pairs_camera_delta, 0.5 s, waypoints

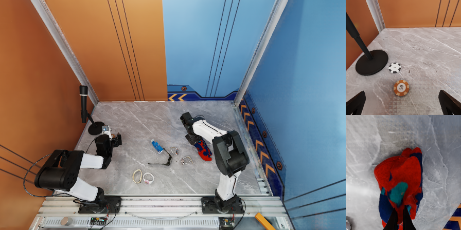R 150 152 922, 27 40 88, 81 -59 2, 8. L -398 131 935, -27 -42 87, 96 -12 25, 99. Camera 876, -1 -65 -76

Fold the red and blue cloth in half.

R: position x=-25 y=+18 z=+7 rotation rx=+11.8 ry=+13.9 rz=-8.7 grip=-8 | L: position x=+0 y=+0 z=+0
